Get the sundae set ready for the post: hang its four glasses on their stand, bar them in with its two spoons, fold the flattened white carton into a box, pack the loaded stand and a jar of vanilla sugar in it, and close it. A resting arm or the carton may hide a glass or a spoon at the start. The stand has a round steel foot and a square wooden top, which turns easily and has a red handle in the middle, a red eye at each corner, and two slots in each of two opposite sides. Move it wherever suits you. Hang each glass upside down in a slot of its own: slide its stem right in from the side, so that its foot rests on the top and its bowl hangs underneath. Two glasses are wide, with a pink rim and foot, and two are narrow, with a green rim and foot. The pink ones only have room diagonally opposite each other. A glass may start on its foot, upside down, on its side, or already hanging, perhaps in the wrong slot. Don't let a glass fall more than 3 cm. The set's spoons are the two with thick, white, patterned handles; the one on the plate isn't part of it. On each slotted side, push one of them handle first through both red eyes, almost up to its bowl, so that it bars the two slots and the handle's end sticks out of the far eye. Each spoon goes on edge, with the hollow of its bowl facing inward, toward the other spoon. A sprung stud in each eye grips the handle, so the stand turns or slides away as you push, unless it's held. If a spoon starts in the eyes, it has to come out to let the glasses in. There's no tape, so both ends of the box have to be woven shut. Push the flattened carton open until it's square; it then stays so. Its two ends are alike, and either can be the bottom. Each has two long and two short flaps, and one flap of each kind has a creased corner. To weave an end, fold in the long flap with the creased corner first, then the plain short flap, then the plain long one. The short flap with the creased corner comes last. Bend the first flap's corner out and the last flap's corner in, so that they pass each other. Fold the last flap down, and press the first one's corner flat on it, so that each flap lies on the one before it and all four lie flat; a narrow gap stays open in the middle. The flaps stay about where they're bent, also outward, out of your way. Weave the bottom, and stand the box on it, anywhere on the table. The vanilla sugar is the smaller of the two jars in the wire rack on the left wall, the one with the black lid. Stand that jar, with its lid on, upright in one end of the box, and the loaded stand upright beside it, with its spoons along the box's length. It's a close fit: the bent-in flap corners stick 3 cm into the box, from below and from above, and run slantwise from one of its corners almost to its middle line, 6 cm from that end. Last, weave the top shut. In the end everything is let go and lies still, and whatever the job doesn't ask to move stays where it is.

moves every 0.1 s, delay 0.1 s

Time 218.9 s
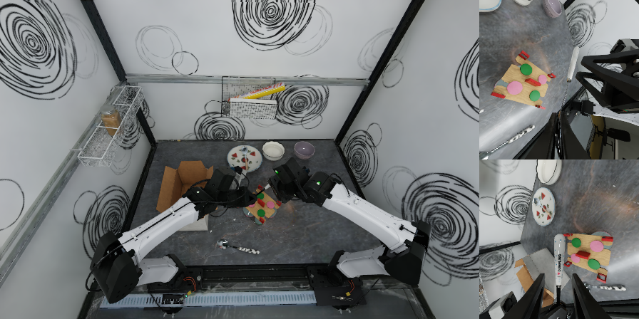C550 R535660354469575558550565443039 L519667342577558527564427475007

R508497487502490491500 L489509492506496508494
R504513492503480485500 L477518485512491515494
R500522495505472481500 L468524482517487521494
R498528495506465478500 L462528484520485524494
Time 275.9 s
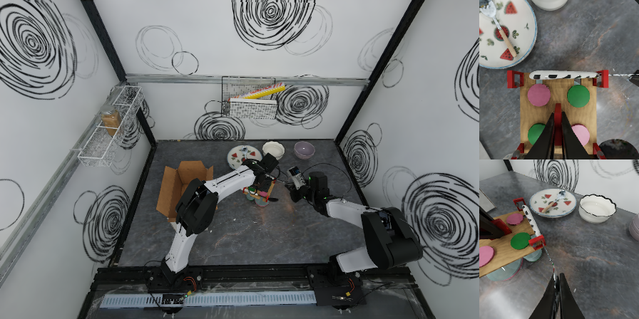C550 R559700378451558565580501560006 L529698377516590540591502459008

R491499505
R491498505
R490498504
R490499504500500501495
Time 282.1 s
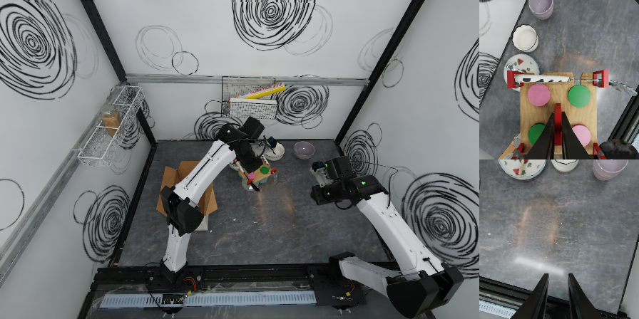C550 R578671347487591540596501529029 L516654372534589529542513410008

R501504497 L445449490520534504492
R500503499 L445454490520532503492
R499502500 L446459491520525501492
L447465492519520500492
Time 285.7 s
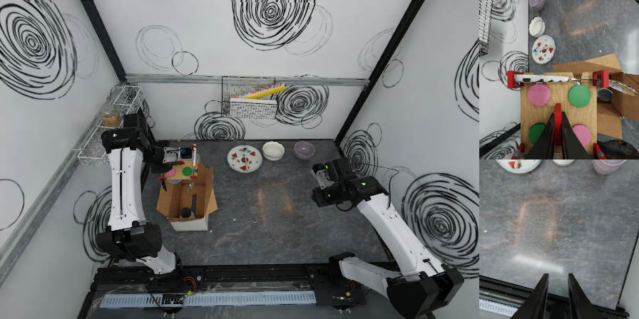C550 R579672346488591539596501528029 L449642364541581542505544410008

L499502500
hold
hold
hold
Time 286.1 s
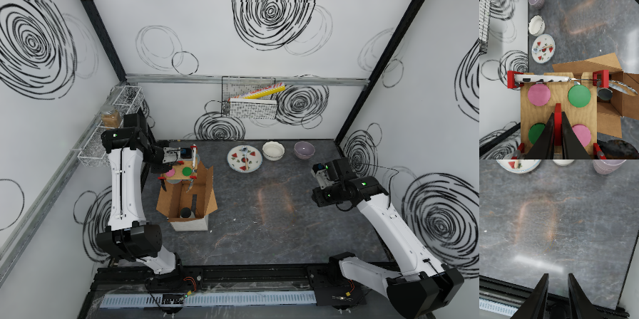C550 R579672346488591539596501528029 L449642364540581542505544410008

hold
L500509502496500499492
L500517503493500499492
L500525504489500499492
L501533505486499499492
L501537504484499499492
L502537503484499499492
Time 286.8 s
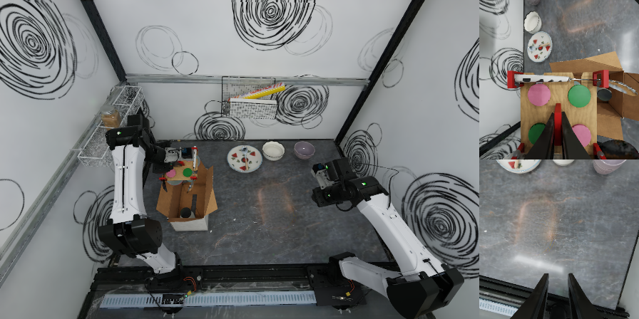C550 R579672346488591539596501528029 L449649366541584535506536407008

L502535502485500499492
L502535501485500499492
L503535500485500498492
L504535499484500498492
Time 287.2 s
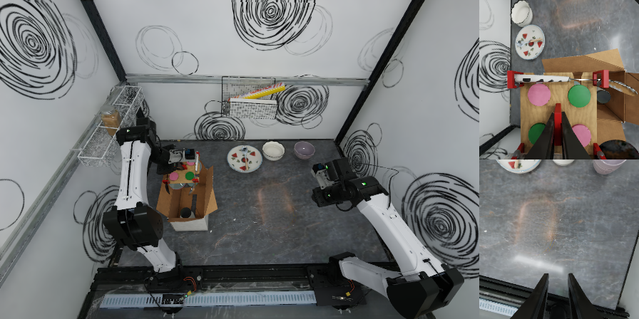C550 R579672346488591539596501528029 L449657369541587526506526404008

L505532497484500498492
L506528495485500499492
L505521492488500499492
L504514489489500499492
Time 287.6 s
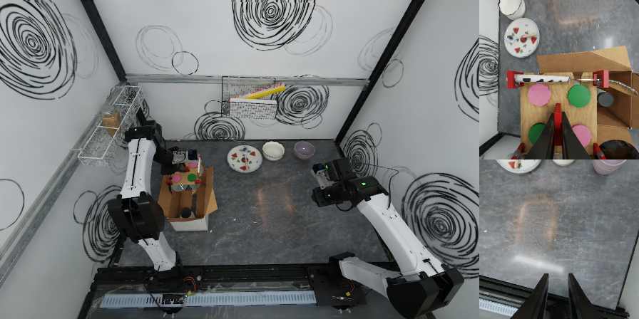C550 R579672346488591539596501528029 L450664371542589520506519402008

L503510487491500499492
L503509487491500499492
L503509486491500499492
L503509486491500499492
L503509487491500499492
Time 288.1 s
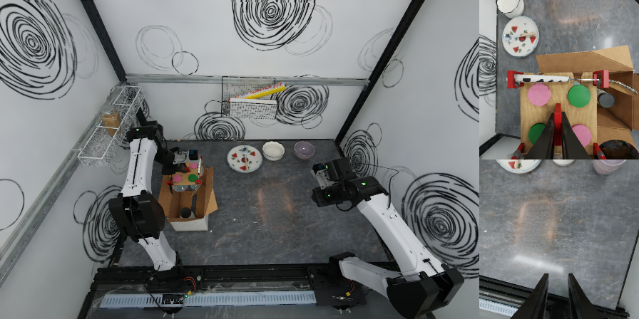C550 R579672346488591539596501528029 L450665371542589519507518402008

L502507489492500499492
L502504492495500499492
L501502495
L500500498
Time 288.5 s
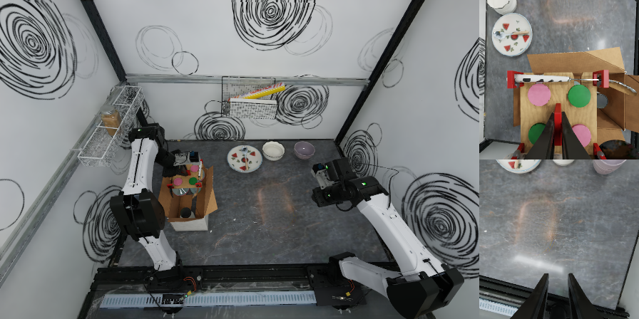C550 R579672346488591539596501528029 L450667369542590513507511401008

hold
L500498500
L500498500
L500498500
L500498500
L500498500
hold
L500498500
hold
L500504499497500500492
L501510499494499499492
L501516500493499499492
L501523501491499499492
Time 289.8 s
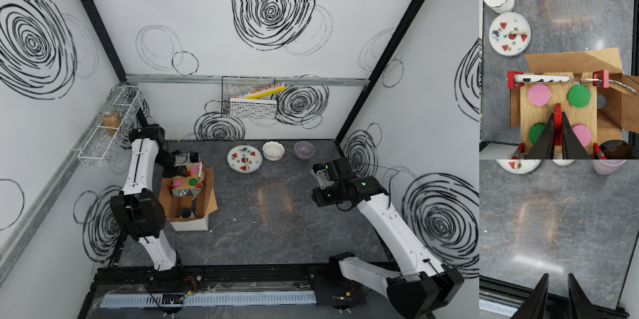C550 R579672346488591539596501528029 L451668368543590511507509401008

L501527502492500500492
L501528502493500500492
L501527503495500500493
L500527503497500500492
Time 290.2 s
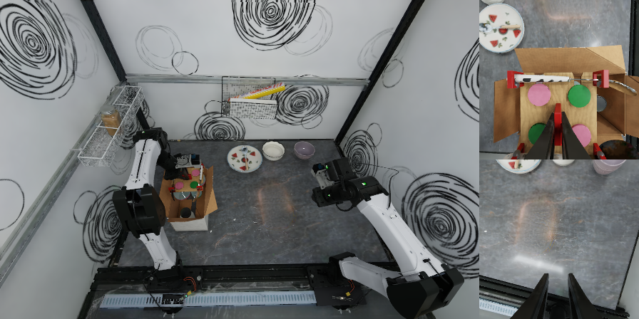C550 R579672346488591539596501528029 L451674368543590506508503400008

L500527503
L500528502
L500526502
L500525503
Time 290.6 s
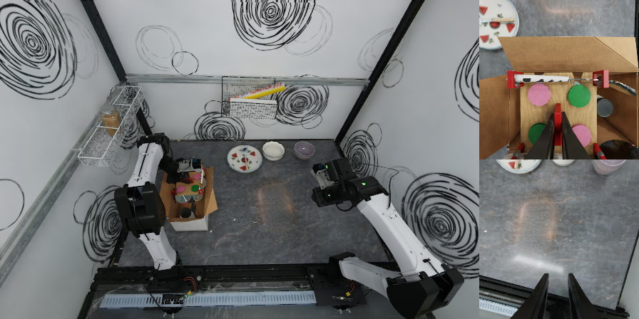C550 R579672346488591539596501528029 L451682368544590504508501400008

L500524503
L500524503
L500524502
L500523501
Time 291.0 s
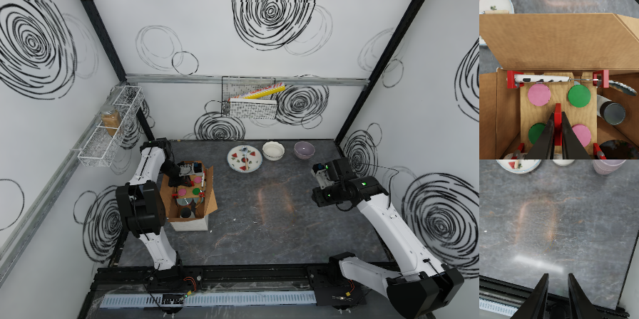C550 R579672346488591539596501528029 L451688369544590504508501400008

L500521501
L500520501
L500518501
L500518501
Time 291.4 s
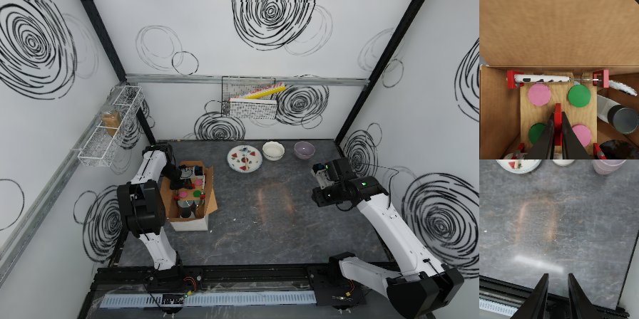C550 R579672346488591539596501528029 L451693369543590505508502400008

L500514500
L500511499
L500509499
L500509498
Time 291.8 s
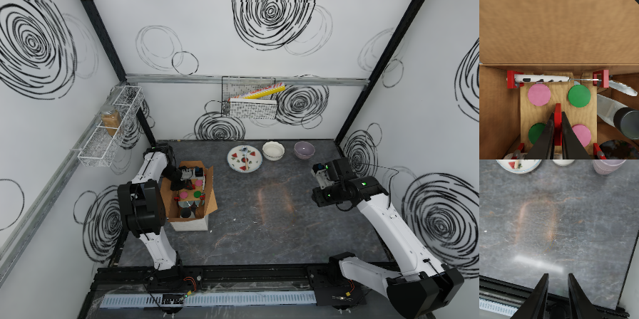C550 R579672346488591539596501528029 L451694369543590506508503400008

L500509497497500500492
L500509497497500500492
L500507497497500500493
L500504498
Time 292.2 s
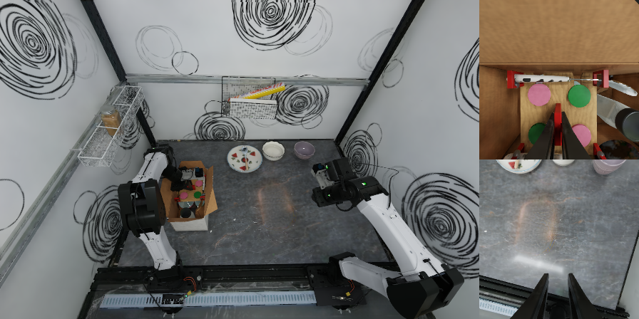C550 R579672346488591539596501528029 L451696369544590505508501400008

hold
hold
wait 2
L501500500
L501499500500500500529
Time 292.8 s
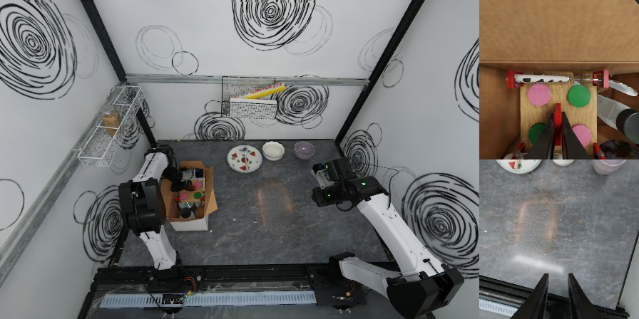C550 R579672346488591539596501528029 L451696369543590504508501400008

L501499500500500500529
L500499500500500500521
hold
hold
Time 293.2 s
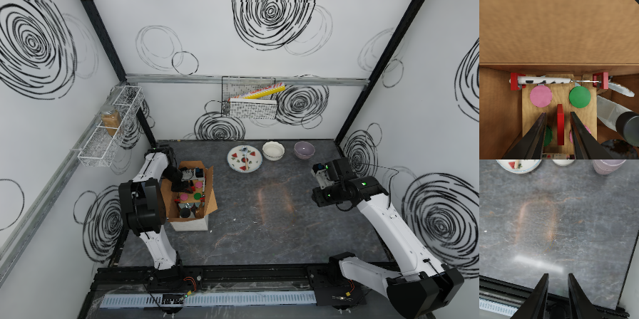C550 R579672346488591539596501528029 L451696369544590504508501400035

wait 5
L495493500
L492486499
L488479499501500501500
L486476497501500501500
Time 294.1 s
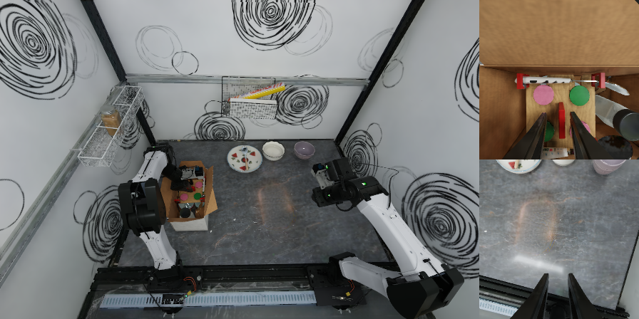C550 R579672346488591539596501528029 L451693370544590505508502400035

L480470494504500501500
L478463493507501502500
L482463491507502503500
L487465490507503504500
